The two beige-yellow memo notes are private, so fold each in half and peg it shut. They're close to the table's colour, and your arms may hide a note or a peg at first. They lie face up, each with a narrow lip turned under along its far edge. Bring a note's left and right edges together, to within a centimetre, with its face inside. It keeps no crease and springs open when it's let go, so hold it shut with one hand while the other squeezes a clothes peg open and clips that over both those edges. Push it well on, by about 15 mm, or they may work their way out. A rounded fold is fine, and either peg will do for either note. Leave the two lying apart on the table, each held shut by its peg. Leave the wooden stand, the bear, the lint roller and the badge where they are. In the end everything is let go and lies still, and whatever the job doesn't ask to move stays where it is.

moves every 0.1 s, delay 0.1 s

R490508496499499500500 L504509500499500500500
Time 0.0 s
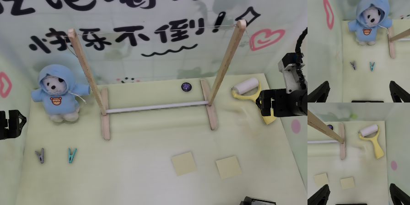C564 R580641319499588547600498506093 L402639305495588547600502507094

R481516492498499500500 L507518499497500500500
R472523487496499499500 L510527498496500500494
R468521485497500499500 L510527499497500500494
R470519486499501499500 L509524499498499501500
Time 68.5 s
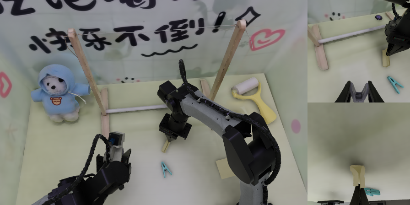C564 R511708311482594471589504455001 L477680296528561574595491471027

L534491512519500494500
L539494510520501495500
L543496509522503496500
L543493510524503495500
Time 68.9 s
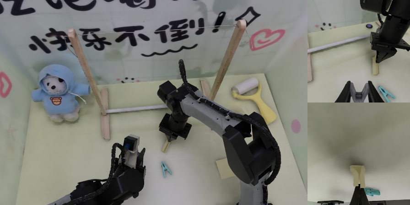C564 R512708311482594471589504455001 L488681297533550580594492467027

L534490510522502494500
L531489510523503493500
L531488511526504492500
L522490508521503494500
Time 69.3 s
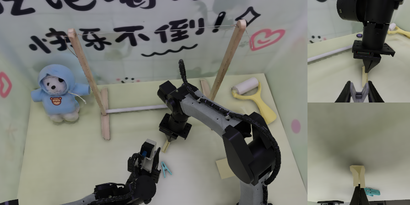C564 R512708311482594471589504455001 L500682299539534586592496460027

L517491507519503494500
L513486508519503493500
L511494511515502494500
L506504511511501497500
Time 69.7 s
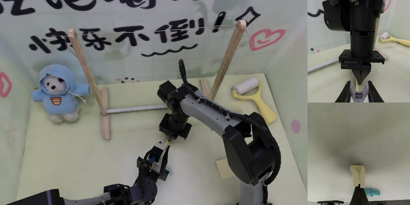C564 R512708311482594471589504455001 L507683301544519588589500455027

L504503509507501496500
L501498508505500496500
L502499507504500497500
L502500507504500497500
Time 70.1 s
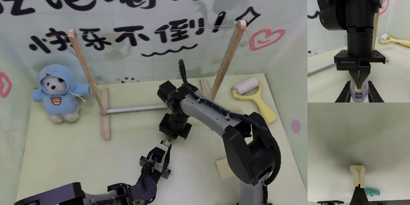C564 R512708311482594471589504455001 L508686303545514588589501455027

L503504508503500498500
L502505508503500499500
L503503508503500499500
L503503509503500498500
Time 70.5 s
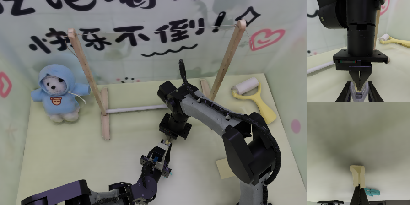C564 R512708311482594471589504455001 L509688304544514589589501455027

L502502508503500498500
L501501506
L500499504
L501498503
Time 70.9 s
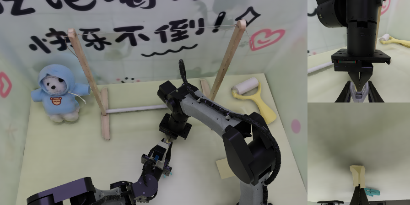C564 R512708311482594471589504455001 L509689305544513589590501456027

L500499503
L500499503
L500498502
L500498501
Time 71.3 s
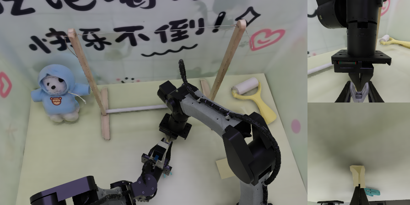C564 R512708311482594471589504455001 L509689306544511589590501455027

hold
hold
hold
hold
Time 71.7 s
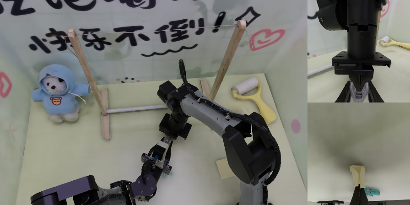C564 R512708311482594471589504455001 L510688306544510589589501455027

R500500500500499500514 L500501500499500501492
R500500500500499500506 L500501500499500501492
L500501500499500501494
hold
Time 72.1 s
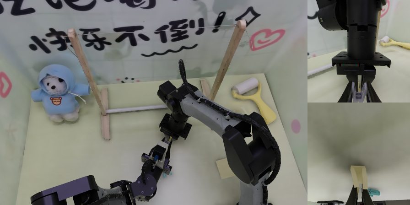C564 R512708311482594471590504456007 L510688306544510589589501455022

hold
hold
hold
L500498500500500499491
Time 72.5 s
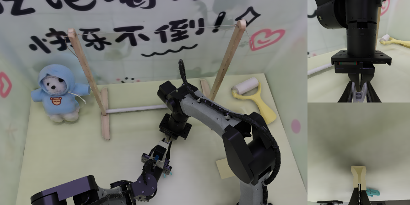C564 R512708311482594471590504456004 L510689306544512589589502455022

L500497500500500499491
L500497500501500498493
L500497500
L500496500
